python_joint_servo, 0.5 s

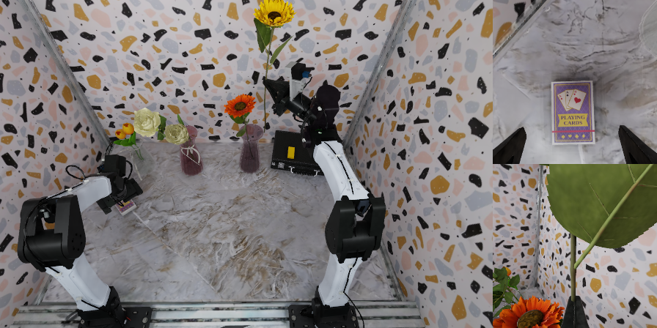R joints 6 107 102 24 -45 6, 513 -138 491, 61 76 23, 75 -64 14, 1. L joints 5 104 65 -27 -18 -32, 397 393 64, 37 34 -87, 67 -74 0, 97. Camera -132 -60 888, 65 -2 -76, -1 -100 2
right.servo_j([0.108, 1.865, 1.772, 0.425, -0.782, 0.103])
right.gripper.move(0.001)
left.servo_j([0.087, 1.808, 1.141, -0.478, -0.317, -0.566])
left.gripper.move(0.097)

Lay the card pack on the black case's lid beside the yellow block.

right.servo_j([0.162, 1.909, 1.850, 0.465, -0.652, 0.172])
right.gripper.move(0.000)
left.gripper.move(0.098)
